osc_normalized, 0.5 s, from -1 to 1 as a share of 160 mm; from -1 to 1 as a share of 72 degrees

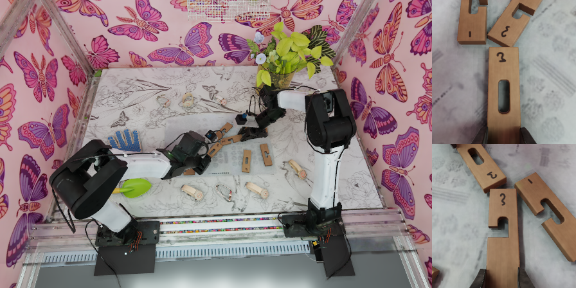R 347 -100 17, -18 68 -71, 97 24 -1, 27. L 259 46 20, 45 -44 -78, -70 -71 -1, 27. Camera -130 30 825, 48 -3 -88, -4 -100 1

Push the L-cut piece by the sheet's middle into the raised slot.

[-0.176, -0.220, 0.517, -0.076, 0.029, -0.166, 0.68, 0.017, -0.043, 0.168, -0.047, 0.046, -0.005, 0.69]
